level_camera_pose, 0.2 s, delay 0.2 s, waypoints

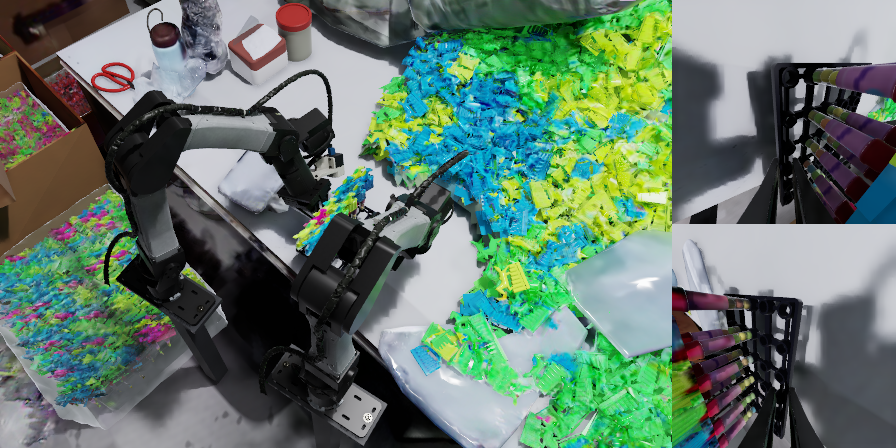R 55 972 554, -45 80 39, 69 59 -42, 15. L -32 974 616, 38 88 -27, 72 -47 -51, 15. Camera 1032, 0 85 53, 100 0 0
R514743388455580539569559458015 L492743404538588473572453449015

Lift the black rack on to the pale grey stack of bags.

R498736407450574545565567464015 L486735415547584471564445446015
